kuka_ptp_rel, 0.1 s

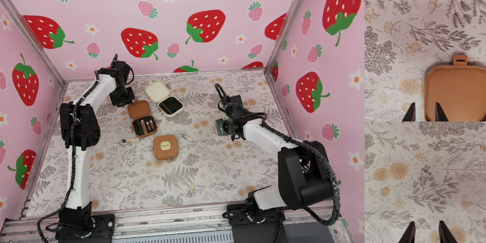R joints 13 80 45 -24 4 6, 331 -243 92, 52 5 -85, 9 -100 0, 30. L joints -14 142 128 -64 -6 -31, 516 194 59, 23 5 -97, 30 -95 2, 23. Camera -136 -45 849, 56 -2 -83, -7 -100 -2

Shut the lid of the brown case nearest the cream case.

R: GRIP(29.8)
L: PTP_REL {A1 0.02, A2 0.19, A3 0.11, A4 -0.21, A5 0.04, A6 -0.07}
L: GRIP(22.5)
